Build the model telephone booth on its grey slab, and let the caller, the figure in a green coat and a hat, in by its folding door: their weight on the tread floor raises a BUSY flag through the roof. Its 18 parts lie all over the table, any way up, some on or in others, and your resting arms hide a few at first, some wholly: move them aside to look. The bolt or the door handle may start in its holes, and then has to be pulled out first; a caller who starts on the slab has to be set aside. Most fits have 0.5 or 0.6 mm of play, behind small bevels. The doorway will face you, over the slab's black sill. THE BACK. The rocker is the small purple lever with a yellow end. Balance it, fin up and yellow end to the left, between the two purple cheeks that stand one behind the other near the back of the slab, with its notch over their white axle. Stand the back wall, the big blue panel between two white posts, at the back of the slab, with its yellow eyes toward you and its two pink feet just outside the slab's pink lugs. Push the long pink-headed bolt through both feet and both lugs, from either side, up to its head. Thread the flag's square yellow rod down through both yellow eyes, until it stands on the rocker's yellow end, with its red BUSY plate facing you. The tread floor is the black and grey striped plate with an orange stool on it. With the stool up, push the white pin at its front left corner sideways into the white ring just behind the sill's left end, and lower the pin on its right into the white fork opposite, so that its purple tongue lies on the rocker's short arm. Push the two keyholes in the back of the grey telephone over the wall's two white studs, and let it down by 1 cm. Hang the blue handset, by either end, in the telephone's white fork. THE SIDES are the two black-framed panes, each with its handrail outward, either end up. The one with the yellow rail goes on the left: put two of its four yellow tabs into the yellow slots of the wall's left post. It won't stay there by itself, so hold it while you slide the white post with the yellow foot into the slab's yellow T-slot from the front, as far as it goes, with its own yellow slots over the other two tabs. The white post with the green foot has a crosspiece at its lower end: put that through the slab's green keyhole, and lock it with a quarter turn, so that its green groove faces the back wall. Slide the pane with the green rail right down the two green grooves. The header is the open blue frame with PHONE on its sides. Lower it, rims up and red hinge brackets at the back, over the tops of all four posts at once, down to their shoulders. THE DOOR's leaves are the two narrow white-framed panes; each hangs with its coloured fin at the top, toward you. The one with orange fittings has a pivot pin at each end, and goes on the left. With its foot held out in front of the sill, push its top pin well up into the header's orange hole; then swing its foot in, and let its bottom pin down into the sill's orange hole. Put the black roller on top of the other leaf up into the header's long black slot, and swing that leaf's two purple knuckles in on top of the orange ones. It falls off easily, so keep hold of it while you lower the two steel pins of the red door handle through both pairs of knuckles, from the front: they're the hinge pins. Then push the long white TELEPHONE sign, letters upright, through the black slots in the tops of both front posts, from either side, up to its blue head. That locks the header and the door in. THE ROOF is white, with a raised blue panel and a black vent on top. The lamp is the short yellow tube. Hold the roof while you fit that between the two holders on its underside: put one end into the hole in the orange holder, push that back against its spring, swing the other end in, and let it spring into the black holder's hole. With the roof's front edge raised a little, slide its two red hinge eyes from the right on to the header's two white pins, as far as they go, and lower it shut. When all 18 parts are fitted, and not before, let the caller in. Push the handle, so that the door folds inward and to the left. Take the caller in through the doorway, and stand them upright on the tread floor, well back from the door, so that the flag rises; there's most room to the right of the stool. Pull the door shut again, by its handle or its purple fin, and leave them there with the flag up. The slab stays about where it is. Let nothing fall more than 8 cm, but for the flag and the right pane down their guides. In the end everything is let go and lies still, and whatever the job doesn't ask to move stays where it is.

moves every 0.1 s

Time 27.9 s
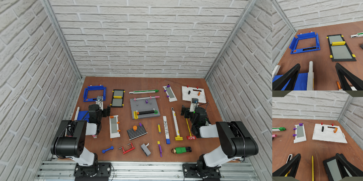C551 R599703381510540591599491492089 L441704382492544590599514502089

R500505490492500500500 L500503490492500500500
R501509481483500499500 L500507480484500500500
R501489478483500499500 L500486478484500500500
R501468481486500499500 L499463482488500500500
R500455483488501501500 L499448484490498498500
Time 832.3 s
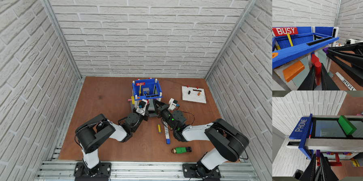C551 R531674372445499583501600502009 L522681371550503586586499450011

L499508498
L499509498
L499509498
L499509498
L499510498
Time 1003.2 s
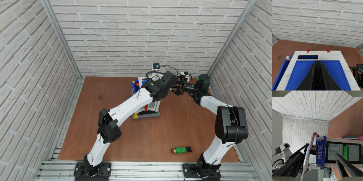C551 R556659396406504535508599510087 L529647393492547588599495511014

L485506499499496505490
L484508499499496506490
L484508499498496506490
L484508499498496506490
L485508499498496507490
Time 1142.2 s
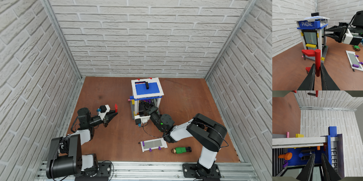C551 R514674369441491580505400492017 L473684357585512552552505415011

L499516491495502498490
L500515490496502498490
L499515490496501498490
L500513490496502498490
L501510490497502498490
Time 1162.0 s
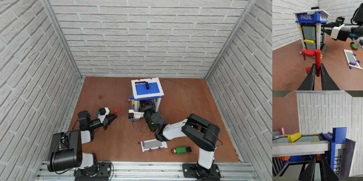C551 R511673374463493593504400495010 L473690354585513551551500414011

R502501498498508498500
R502502497498508498500
R502501498499506498500
R502501498499504498500
R501501499499503498500
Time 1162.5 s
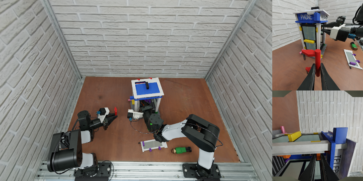C551 R512673374467495594503400496010 L473690354585513551551500414011

R501501499499503498500
R501501499500503498500
hold
hold
hold
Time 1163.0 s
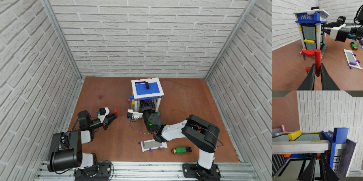C551 R512673373470495595502400496010 L473690354585513551551500414011

hold
hold
hold
R500500501
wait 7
R500500500500501501500
R500500499500502501500
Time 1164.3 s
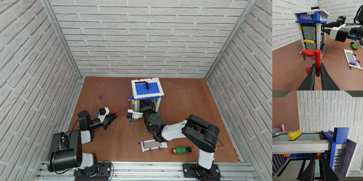C551 R512673373471495595501400496010 L473690354585513551551500414011

R500500498500504501500
R499500497500504501500
R498499496500504501500
R498499496500503500500
R497499496500503500500
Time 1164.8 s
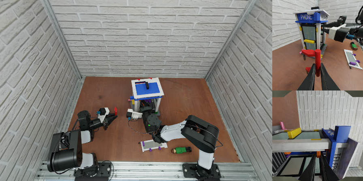C551 R513673373477496597501400496010 L473690354585513551551500414011

R497499496501503500500
R497499496501503501500
R497499496501503501500
R496499495501503501500
R496499495501503501500
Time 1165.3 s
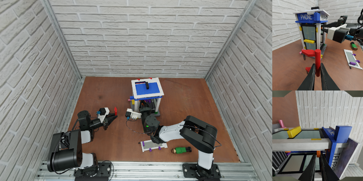C551 R513673372483496598500400496010 L473690354585513551551500414011

R496499495501503501500
R496499495501503501500
R496499495501503501500
R495499495501503501500
R495499495501503501500
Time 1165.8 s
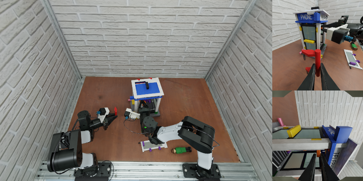C551 R513673371489496599500400496010 L473690354585513551551500414011

R495499495
R495499495501502501500
R494499495501502501500
R494499495501503501500
R494499495502503501500
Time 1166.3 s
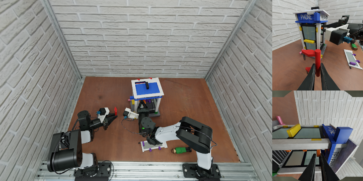C551 R513673371495496600499400496010 L473690354585513551551500414011

R494499495
R494498495501502501500
R494499495501502501500
R493499495501502501500
R494499497
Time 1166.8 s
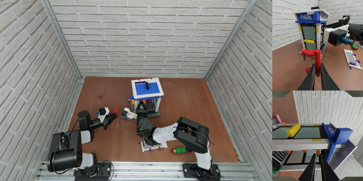C551 R512673370501496600499400496010 L473690354585513551551500414011

R494499497
R494499497
R494499497
R494498498
R495499498
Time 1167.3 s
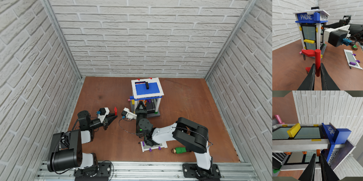C551 R512673369502495600499400495010 L473690354585513551551500414011

R497499499
R498499500
hold
hold
hold
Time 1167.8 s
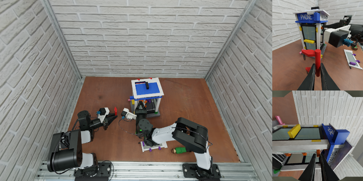C551 R511673369501495600499400495010 L473690354585513551551500414011

hold
hold
hold
hold
hold
R501499500500501500510
